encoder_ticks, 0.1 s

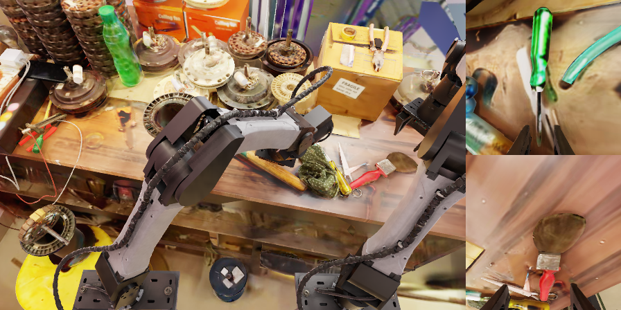R joints -30 121 105 -77 -3 25, 344 -420 91, -3 7 -100, -82 -57 -2, 57. L joints -52 129 94 -45 -30 -35, 350 -80 18, 49 18 -86, -17 -94 -29, 23. Camera -102 11 686, 55 0 -84, 1 -100 1
1708,3423,3238,1168,2015,2330,57,1458,3511,3120,1535,1712,1652,23

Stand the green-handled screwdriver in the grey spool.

1699,3444,3231,1118,1977,2339,58,1459,3511,3120,1536,1713,1652,22
